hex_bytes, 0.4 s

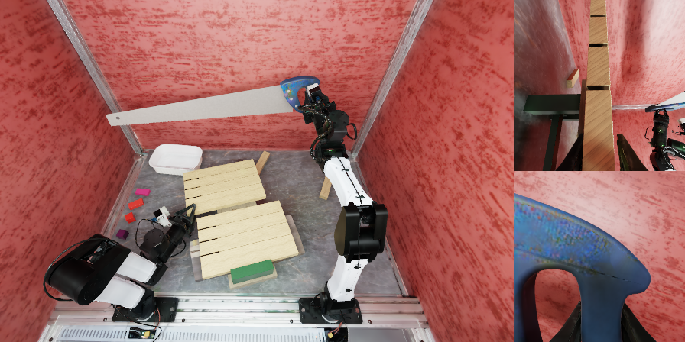R 185 418 688, -22 -32 92, 92 -38 8, 28. L -232 739 428, 41 1 91, 3 -100 0, 27. Camera 885, 0 77 64, 100 0 0

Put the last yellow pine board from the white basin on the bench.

800800800800800800FEF7DE80A8037EE7CD8144B8
